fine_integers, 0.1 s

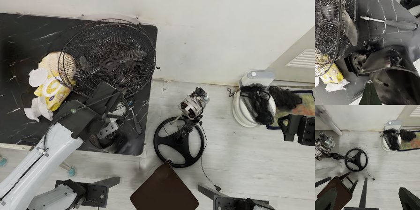R 277 -349 312, 47 3 -88, 3 -100 -2, 92. L 270 218 176, 25 14 -96, -77 -57 -29, 2. Camera 134 23 820, 30 3 -95, 9 -100 0
27715,-34923,31196,-30273,-381,-7507,9220,27000,21838,17621,-25760,13062,-2397,208

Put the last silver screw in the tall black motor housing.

27712,-34923,31212,-30273,-386,-7517,9220,25004,22873,17865,-27887,10494,-3430,0
